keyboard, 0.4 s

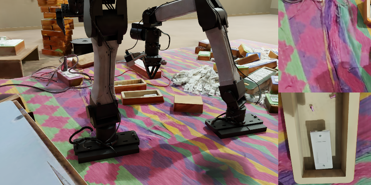R 51 345 1032, -2 100 -1, -14 1 99, 38. L -216 141 915, -14 87 47, 96 1 27, 95. Camera 462, 0 38 92, 100 0 0

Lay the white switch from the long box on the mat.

R> d1 s1 x1
